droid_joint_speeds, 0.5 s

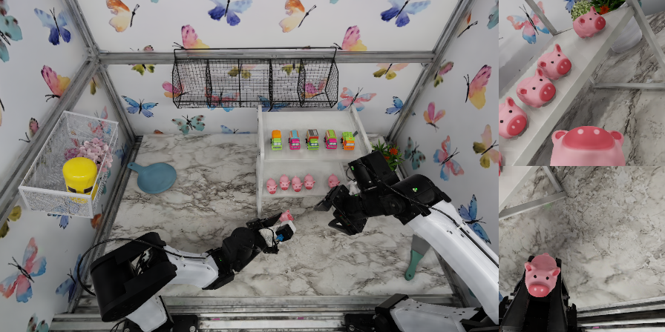R joints 29 69 76 -68 -15 68, 219 -135 250, 27 45 -85, -51 -68 -53, 53. L joints -60 90 27 55 -13 33, 250 -31 168, 69 -71 -13, -64 -52 -56, 22. Camera -126 68 872, 63 -1 -77, -1 -100 1

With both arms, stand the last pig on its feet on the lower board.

[-0.08, -0.01, 0.02, -0.02, -0.14, 0.03, 0.40, -0.09, 0.21, 0.03, 0.24, -0.06, 0.07, 0.81]
